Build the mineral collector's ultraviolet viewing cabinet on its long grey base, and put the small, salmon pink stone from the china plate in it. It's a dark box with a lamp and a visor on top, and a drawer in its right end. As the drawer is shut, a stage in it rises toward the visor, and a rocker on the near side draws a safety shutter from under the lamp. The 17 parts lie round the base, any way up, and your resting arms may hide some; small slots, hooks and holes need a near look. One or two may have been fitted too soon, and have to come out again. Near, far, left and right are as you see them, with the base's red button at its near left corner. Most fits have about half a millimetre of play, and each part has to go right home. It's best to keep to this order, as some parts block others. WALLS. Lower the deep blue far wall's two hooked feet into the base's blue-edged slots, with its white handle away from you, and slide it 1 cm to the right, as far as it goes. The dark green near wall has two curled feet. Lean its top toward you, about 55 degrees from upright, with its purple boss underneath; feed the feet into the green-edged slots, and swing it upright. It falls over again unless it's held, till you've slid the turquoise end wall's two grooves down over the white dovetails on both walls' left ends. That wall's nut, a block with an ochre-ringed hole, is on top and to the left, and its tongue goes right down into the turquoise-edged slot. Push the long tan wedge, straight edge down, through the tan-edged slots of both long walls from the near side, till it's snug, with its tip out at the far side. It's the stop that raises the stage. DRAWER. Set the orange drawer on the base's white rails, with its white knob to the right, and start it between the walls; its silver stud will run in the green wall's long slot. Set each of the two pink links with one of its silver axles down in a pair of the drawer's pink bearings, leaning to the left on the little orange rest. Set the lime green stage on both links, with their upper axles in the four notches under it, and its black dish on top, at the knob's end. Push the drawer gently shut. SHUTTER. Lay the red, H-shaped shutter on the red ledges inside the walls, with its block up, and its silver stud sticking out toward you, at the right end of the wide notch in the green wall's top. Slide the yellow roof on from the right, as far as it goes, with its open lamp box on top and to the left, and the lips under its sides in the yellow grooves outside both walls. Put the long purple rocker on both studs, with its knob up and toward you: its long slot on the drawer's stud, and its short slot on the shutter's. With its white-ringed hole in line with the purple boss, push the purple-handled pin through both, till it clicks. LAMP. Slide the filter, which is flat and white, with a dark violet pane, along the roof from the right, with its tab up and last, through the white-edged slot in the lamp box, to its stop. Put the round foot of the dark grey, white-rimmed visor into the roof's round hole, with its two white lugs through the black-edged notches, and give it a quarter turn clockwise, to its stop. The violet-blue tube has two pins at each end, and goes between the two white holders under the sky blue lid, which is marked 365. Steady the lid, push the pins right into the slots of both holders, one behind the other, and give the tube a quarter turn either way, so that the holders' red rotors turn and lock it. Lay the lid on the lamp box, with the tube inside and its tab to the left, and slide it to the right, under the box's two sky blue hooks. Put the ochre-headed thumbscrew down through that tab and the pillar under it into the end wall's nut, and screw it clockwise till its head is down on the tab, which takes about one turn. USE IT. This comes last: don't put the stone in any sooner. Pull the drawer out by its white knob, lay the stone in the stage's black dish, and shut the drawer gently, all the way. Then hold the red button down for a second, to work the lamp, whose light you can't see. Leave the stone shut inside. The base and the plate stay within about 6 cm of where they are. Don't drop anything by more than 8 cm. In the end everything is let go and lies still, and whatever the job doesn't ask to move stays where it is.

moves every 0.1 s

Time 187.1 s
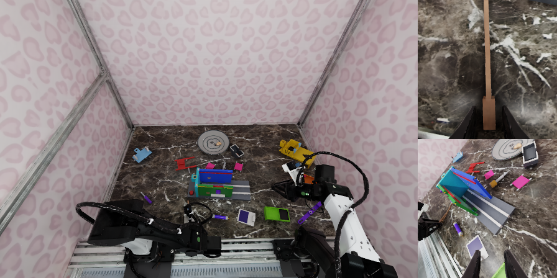C549 R565682334428555543568546557024 L478720302491587549598499520031

L499500500500500501468
L499500500500500501468
L499500500500500501487
L500500500500500500488
L500500500500500500488
L500500500500500500488
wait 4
L488488500500500506490
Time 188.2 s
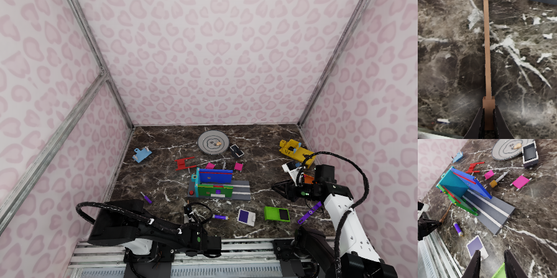C549 R565682334428555543568546557024 L477720302491587549598500519012

L476477500501500512490
L475459501502500513490
L481445501502499509490
L490429501504499504490
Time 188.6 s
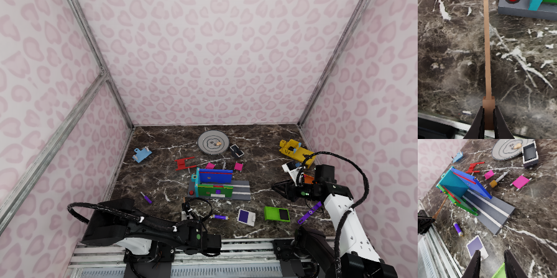C549 R565682334428555543568546557024 L473712302483585550598508519012

L493419501505499502490
L509415498502507494490
L524415494500515488490
L551444489498521485490
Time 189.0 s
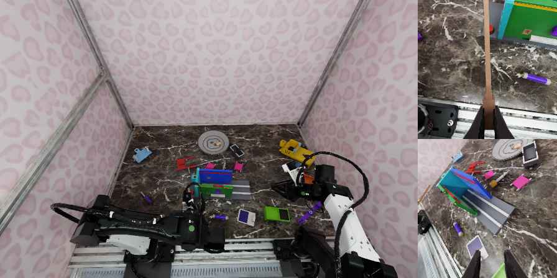C549 R565682334428555543568546557024 L482685301498586551599495513012

L574473485498525486490
L562520487499519495490
L546548489499513499490
L518555492499508502490
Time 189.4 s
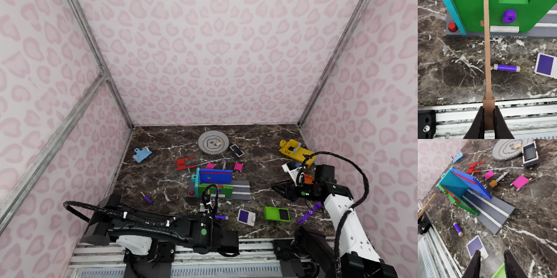C549 R565682334428555543568546557024 L496691299506586551600495497012

L501552495499505503490
L497535495498503501490
L498523496498502500490
L503511495
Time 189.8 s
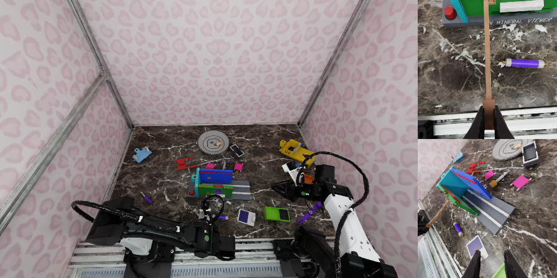C549 R565682334428555543568546557024 L492703299502586551600502494012

L505505495498501498490
L509505500498502497490
L512507505498503496490
L508509506498502497490
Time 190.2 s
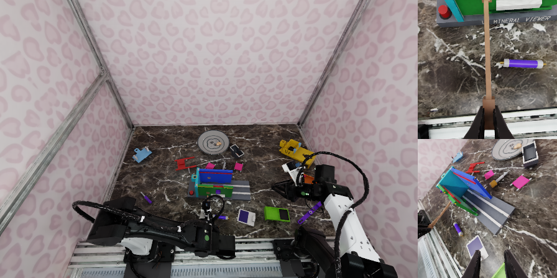C549 R565682334428555543568546557024 L493704301503586551600501493012

L502509507498500499490
L502506503
L503503500
L504502497
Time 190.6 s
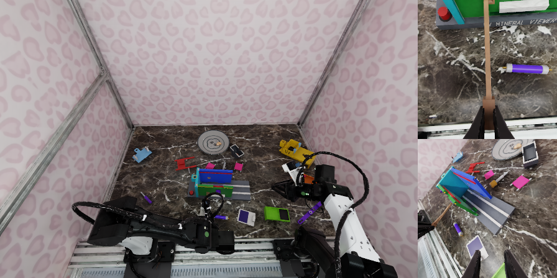C549 R565682334428555543568546557024 L493706303502586551600501494012

L504501497
L504501497
L503501497
L503501497
L502501497
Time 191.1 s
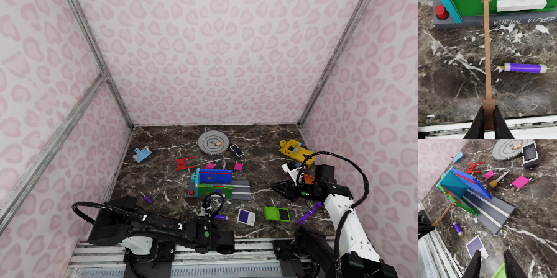C549 R565682334428555543568546557024 L493706302503586550600500493012

L501501498
hold
hold
hold
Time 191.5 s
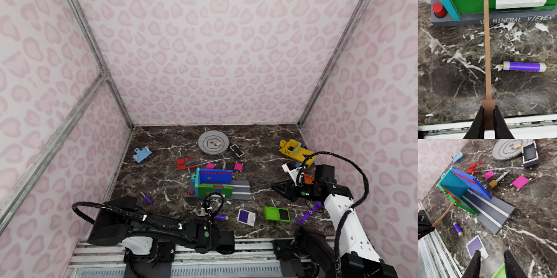C549 R565682334428555543568546557024 L494706302504587549600500493012

hold
L500499501
L500498502
L500498502
L500499502
L500498502
L500498502
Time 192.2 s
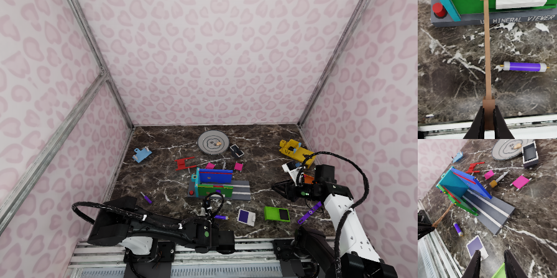C549 R565682334428555543568546557024 L494706302503587549600500493012

hold
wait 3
L501498501
L501497502500499499490
L501498502
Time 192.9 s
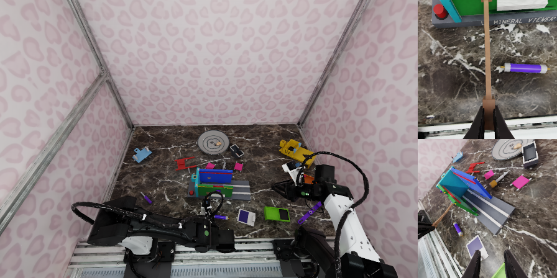C549 R565682334428555543568546557024 L493706303503587549600500493012

L501498501
L502499502
L504499504500501499490
L504499505
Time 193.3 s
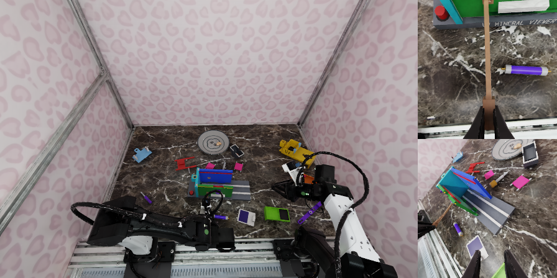C549 R565682334428555543568546557024 L493706303503587549600500494012

L504499504
L503499502
L501500501
L500500501
